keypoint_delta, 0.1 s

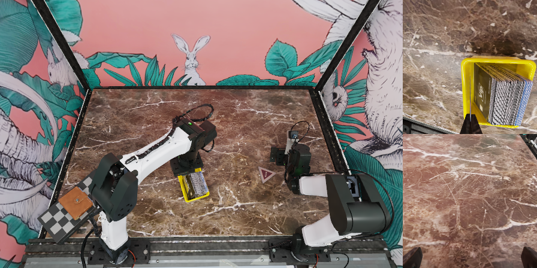R 361 843 477, 13 50 86, 99 -11 -8, 95. L -52 785 336, -14 99 -5, 94 15 31, 0. Camera 893, 1 84 54, 100 -1 0

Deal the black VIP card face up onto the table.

R500500500 L501501502499499499499499499
